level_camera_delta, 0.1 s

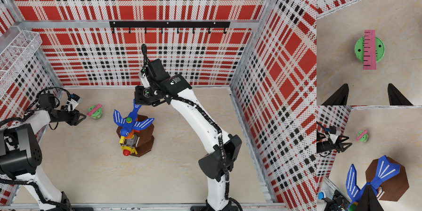R -83 562 495, -59 71 37, 80 49 35, 0. L -407 780 578, 40 71 58, 83 -2 -55, 56. Camera 876, 0 77 64, 100 -1 0

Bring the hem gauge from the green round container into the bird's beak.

R498504503500497502500 L501505502501500501499
